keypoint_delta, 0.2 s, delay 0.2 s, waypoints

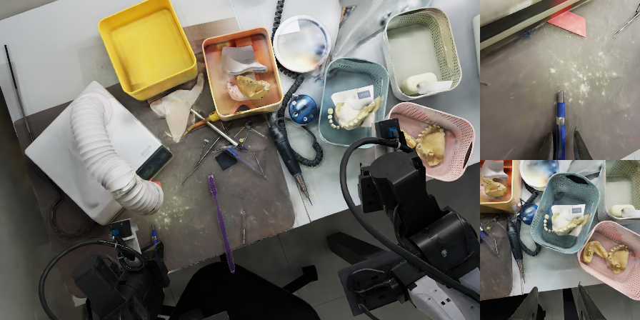R 225 962 43, -10 87 49, 98 0 20, 36. L -169 1145 -114, 21 83 51, 92 -35 18, 18. Camera 1163, 0 100 5, 100 0 0

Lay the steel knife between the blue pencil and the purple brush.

R502501499493498500501499503 L492459491492504497500500499
